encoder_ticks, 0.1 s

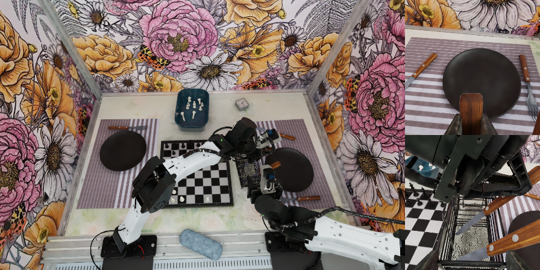R joints 66 36 18 -18 54 30, 204 -176 150, 93 12 -35, 13 -99 1, 66. L joints -54 124 103 -14 24 16, 299 -224 175, 10 -85 -52, -99 -13 1, 17. Camera -92 38 927, 53 -2 -85, -3 -100 0
2802,2458,2258,1839,2657,2392,66,1431,3459,3217,1893,2327,2226,17

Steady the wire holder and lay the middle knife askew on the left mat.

2802,2458,2258,1839,2657,2392,61,1430,3461,3238,1880,2328,2221,13
